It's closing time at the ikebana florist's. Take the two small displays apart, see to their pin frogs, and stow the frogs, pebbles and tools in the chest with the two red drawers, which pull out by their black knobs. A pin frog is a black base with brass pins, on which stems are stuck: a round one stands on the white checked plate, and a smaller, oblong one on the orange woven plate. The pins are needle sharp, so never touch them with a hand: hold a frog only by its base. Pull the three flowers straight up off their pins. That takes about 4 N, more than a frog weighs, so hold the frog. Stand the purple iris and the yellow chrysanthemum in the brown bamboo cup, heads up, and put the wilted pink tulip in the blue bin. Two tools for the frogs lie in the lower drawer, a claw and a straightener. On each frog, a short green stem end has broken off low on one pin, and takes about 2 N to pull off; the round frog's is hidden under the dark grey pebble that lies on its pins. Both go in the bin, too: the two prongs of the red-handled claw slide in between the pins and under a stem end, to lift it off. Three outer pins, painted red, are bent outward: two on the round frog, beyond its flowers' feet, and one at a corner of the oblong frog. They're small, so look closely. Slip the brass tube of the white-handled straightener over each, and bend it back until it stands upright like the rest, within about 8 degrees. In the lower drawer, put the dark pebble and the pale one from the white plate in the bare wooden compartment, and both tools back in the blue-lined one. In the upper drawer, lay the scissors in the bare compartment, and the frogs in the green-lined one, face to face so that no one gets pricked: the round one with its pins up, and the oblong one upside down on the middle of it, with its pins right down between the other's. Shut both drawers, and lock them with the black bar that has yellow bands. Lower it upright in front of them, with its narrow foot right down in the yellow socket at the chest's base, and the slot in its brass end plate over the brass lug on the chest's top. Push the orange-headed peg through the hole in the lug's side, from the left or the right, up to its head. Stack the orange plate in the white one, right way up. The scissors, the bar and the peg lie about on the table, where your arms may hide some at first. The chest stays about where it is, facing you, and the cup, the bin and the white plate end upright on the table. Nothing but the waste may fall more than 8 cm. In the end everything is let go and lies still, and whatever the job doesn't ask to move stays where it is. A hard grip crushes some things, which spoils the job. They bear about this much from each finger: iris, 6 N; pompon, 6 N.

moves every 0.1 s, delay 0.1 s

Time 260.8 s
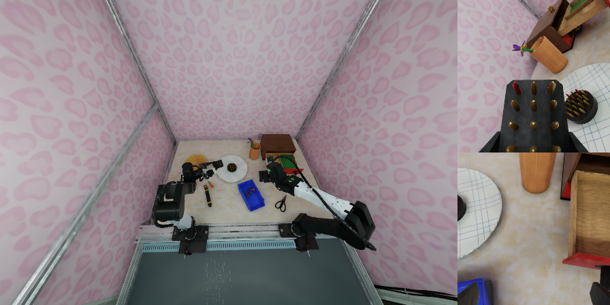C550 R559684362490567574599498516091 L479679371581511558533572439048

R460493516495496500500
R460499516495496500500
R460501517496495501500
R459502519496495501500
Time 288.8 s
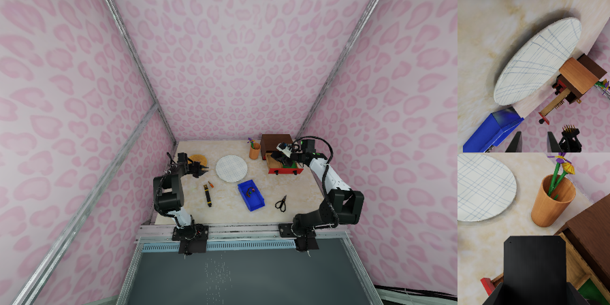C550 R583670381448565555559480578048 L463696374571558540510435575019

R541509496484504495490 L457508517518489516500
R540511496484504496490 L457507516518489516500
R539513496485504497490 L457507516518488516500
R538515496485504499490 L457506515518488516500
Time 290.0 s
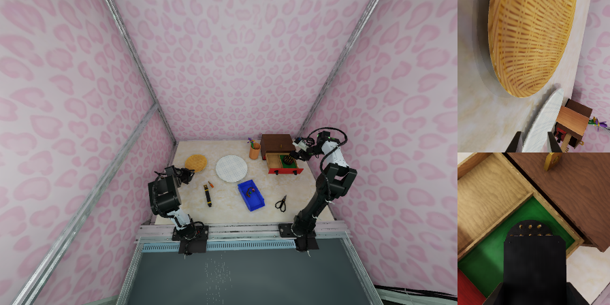C550 R621681392467585541570493571048 L436707376543553573512416553019

R502502490494500504490 L472506509508492511500
R496498489496499505490 L474508507507492510500
R496497490497500505490 L477508505505492509500
R496498490497500505490 L478506506505493508500
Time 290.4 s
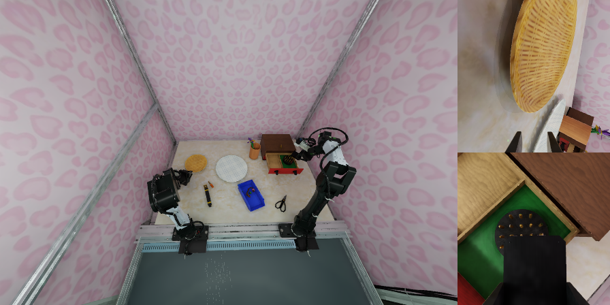C550 R623683392468587538570495571048 L431711376538551577513415550019

R496498490497500505490 L478504506504493508500
R496498492497500504490 L479505505504493507500
R495497495499500504490 L480506504503493507500
R495497498500499503490 L481507504503493507500
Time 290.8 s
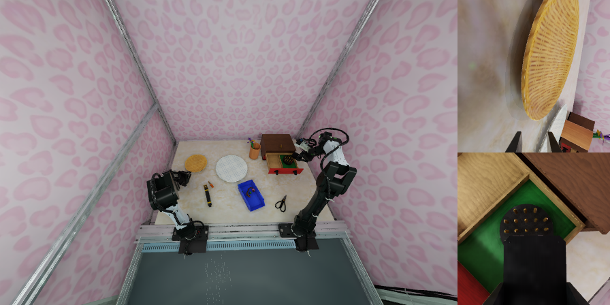C550 R624683390467587536571498571048 L429712376535550579513414549019

R496498499 L483503505503494507500
R498498500 L484501505503495507500
L485499506503495507500
L485500505503495506500
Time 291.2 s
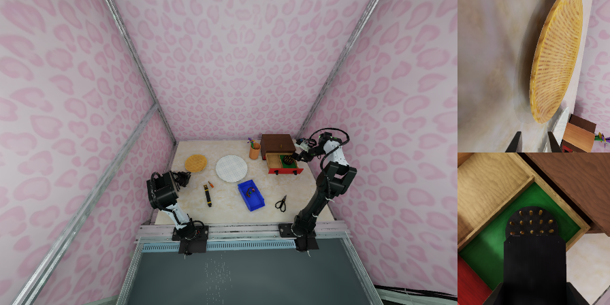C550 R622683389465587535570500571048 L428714376534550579513414549019

L486500505503495506500
L486500505502495506500
L489501504502496505500
L492500503501497504500
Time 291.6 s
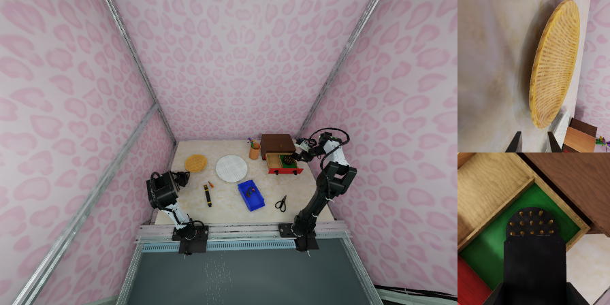C550 R622683389465587535570500571048 L426714376531550581514414548019

L495500502501498502500
L498500501
hold
hold
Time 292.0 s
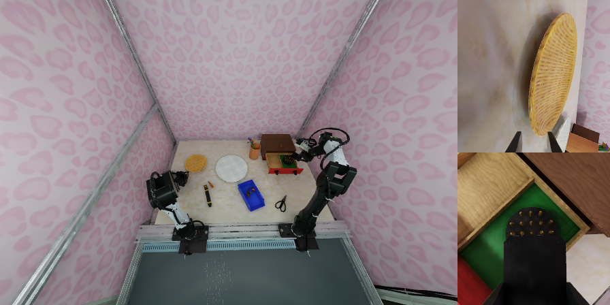C550 R622683390465587535570500571048 L424714377527550582516413548019

hold
hold
R492502509500498500490 L503503509
R483504517500496499490 L505506518501499500500
R484505516500497500490 L504505517
